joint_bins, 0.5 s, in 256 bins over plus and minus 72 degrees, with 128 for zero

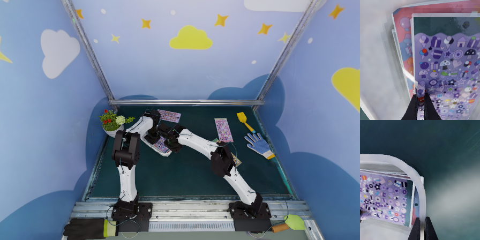R joints 53 140 130 -69 9 89, 329 98 68, 24 5 -97, -58 -79 -18, 7. L joints -12 120 91 -62 0 -60, 383 220 45, 0 0 -100, 74 -67 0, 9. Camera -123 65 893, 64 -1 -77, 0 -100 1

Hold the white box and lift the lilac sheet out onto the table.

128 128 128 128 128 128 10 128 128 130 126 128 128 5
